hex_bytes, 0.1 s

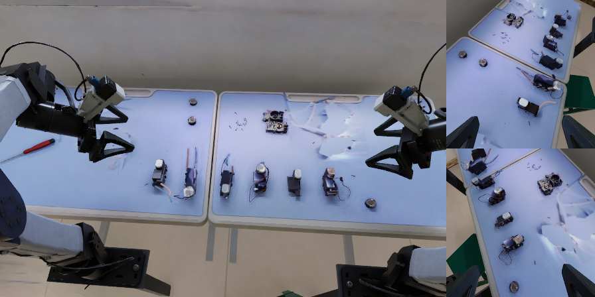R 287 568 306, -67 71 19, 45 20 87, 91. L -234 567 350, 76 63 13, 33 -21 -92, 91. Camera 727, -4 88 48, 100 4 0

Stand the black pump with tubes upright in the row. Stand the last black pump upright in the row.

8017FE7FB80A8007FD000800800800800800800000
